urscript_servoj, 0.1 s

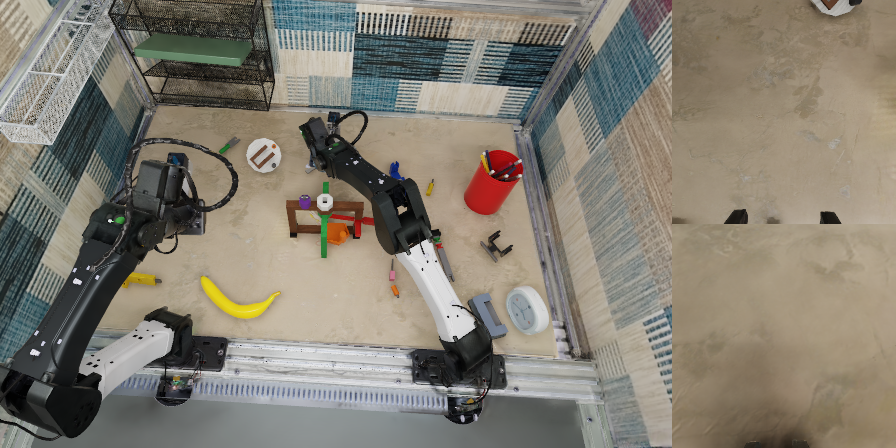R joints 35 156 135 -32 28 31, 570 6 18, 69 -7 -72, -10 -100 0, 13. L joints -15 50 57 -59 -9 -12, 235 273 223, 61 0 -79, 1 -100 1, 33. Camera -184 -28 946, 49 1 -87, 6 -100 2
servoj([0.6171, 2.7148, 2.3565, -0.5532, 0.4827, 0.5420]) # right
rq_move(217) # right
servoj([-0.2596, 0.8719, 0.9881, -1.0275, -0.1540, -0.2127]) # left
rq_move(163) # left

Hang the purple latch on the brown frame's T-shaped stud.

servoj([0.6184, 2.7099, 2.3648, -0.5581, 0.4879, 0.5402]) # right
rq_move(255) # right
rq_move(161) # left
